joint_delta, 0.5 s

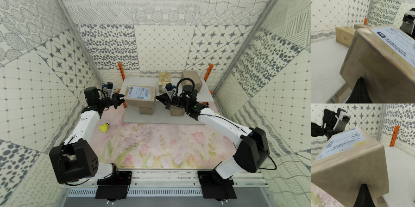R joints 32 95 77 10 -39 -8, 376 45 336, 33 94 -12, 94 -33 3, 0. L joints 14 86 68 -4 76 9, 394 236 325, 45 -89 -9, -86 -46 22, 0. Camera -36 57 783, 63 0 -77, 0 -100 0

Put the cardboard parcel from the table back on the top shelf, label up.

R564660734428617639500 L539590634462509369501
